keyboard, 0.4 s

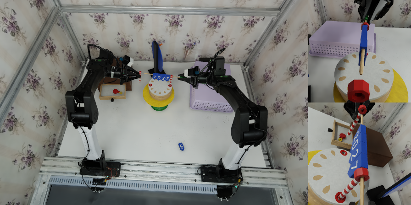R 127 708 559, -93 27 25, 11 -45 89, 11. L -87 709 574, 97 24 2, 3 -1 -100, 8. Camera 950, -1 86 50, 100 1 0

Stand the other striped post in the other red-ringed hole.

R> x11 L> d10 f2 s2 x8
